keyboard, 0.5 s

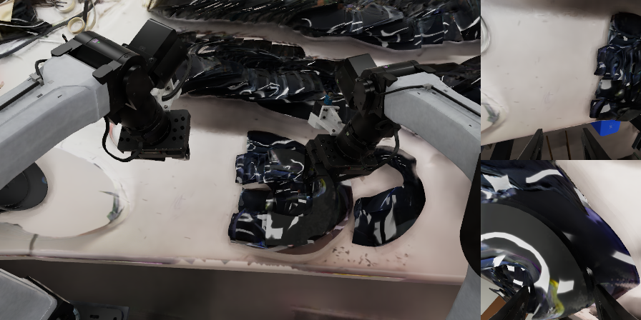R 162 671 268, -32 92 -21, 92 36 17, 67. L -102 590 275, 20 98 0, 98 -20 -8, 40. Camera 723, 1 91 41, 100 -2 0

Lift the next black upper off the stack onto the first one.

R> a4 r1 s1 x10
